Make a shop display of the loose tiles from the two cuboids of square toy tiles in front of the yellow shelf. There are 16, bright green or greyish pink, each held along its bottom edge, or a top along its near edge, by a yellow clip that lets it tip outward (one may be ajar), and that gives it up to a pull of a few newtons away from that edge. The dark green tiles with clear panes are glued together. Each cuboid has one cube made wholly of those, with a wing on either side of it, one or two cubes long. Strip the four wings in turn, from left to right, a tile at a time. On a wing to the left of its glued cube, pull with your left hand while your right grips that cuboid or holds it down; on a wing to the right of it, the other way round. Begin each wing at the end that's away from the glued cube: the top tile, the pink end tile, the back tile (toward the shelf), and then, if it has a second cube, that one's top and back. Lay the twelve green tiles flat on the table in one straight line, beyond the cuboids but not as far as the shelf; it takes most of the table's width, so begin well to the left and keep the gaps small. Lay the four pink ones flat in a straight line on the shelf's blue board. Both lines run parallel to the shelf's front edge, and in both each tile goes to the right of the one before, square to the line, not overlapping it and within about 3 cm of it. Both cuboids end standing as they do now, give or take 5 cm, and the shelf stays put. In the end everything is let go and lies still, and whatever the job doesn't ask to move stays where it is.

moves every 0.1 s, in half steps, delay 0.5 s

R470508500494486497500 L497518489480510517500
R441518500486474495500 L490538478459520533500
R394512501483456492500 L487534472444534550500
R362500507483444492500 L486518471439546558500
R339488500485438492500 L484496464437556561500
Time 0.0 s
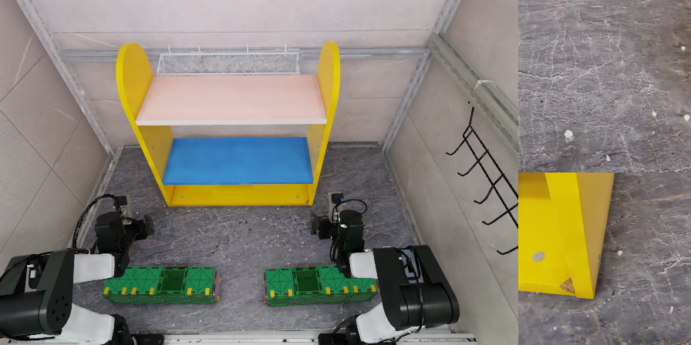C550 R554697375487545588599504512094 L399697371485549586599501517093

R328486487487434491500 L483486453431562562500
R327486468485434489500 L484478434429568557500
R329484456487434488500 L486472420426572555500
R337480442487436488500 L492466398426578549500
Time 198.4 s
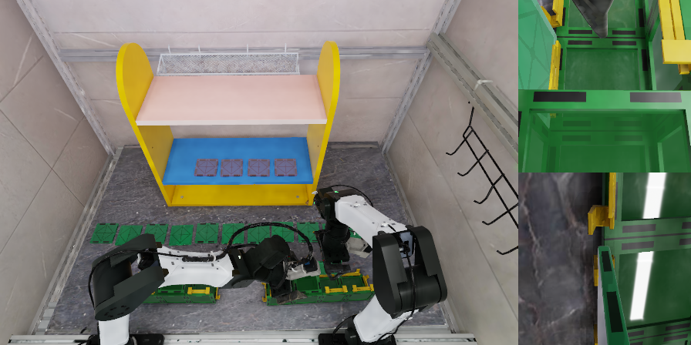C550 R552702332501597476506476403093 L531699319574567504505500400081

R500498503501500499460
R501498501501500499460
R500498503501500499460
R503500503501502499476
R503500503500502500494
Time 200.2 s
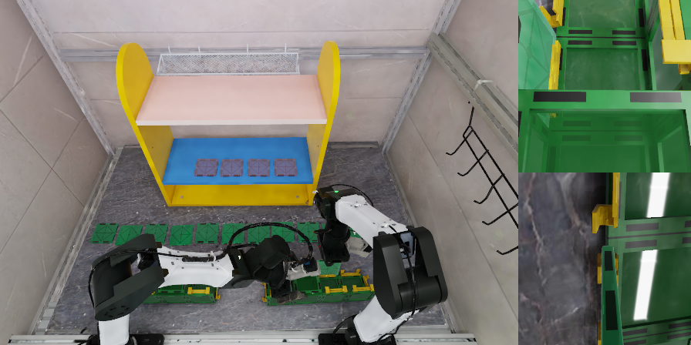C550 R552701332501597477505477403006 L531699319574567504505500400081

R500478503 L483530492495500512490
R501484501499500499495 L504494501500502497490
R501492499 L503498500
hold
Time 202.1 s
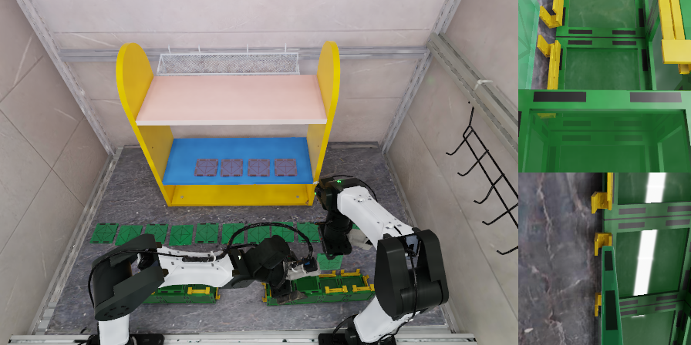C550 R551693334501597476506476403006 L531699319574567504505500400081

R520472537502482491495
R546474580515454481495
R570486607525432472495
R600496610522414458495
R617500612520404448495
R627494607508400437495
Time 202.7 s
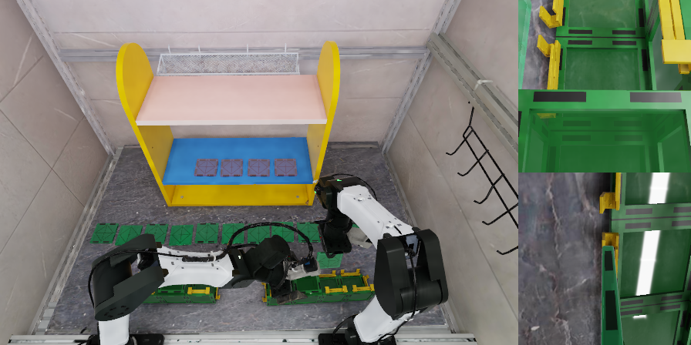C550 R552692336502598479507478403006 L531699319574568504505500400081

R633488604502400429495
R635494587484404426495
R635498574471408422495
R633510553454416423495
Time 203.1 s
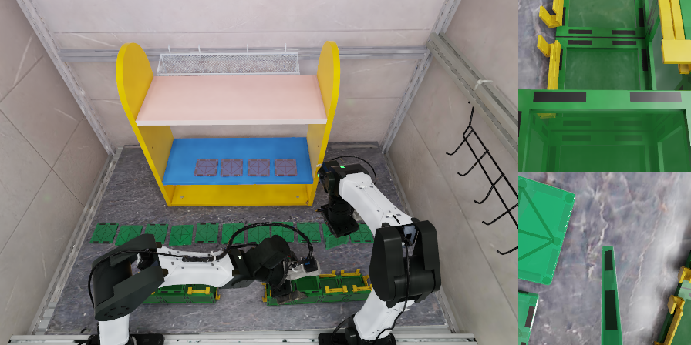C550 R561689351518598493534487407006 L531699319574568504505500400081

R627516539442422424496
R615520525436434431496
R606520515433444437496
R585530504448462450496
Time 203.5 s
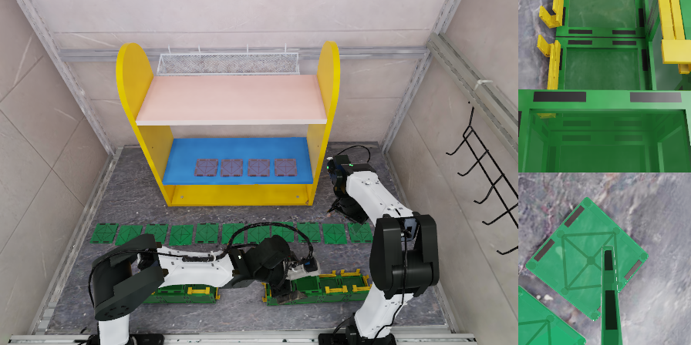C550 R577689363542590506564475427006 L531699319574568504505500400081

R571542496460476461495
R539552495475488474495
R515560498486494482495
R503554497492496488495
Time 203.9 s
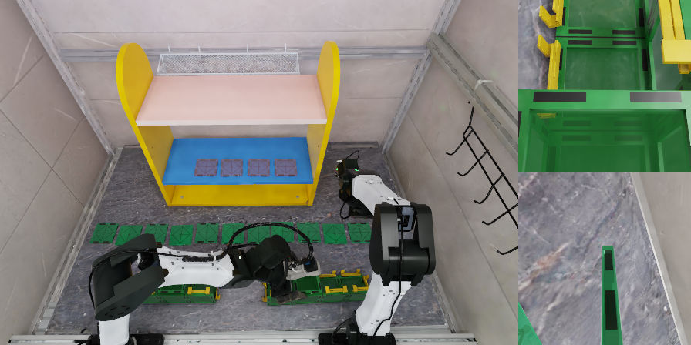C550 R597693369569572506571435472006 L531699319574568504505500400081

R498546493494496492495
R497526497498498493495
R497512500501498493495
R500504500501498493495
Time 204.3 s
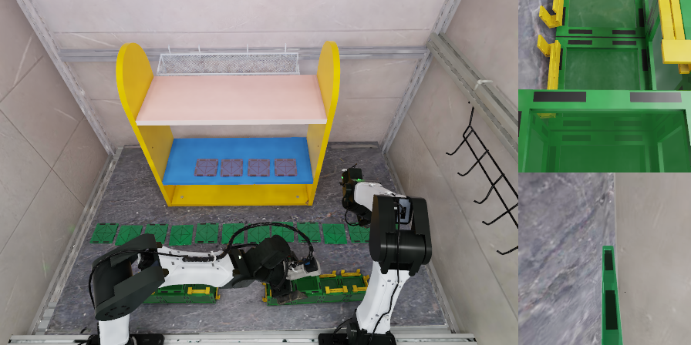C550 R606701368579562501562422497006 L531699319574568504505500400081

R501502499501498493495
R503504497501500493495
R501504496501500493495
hold
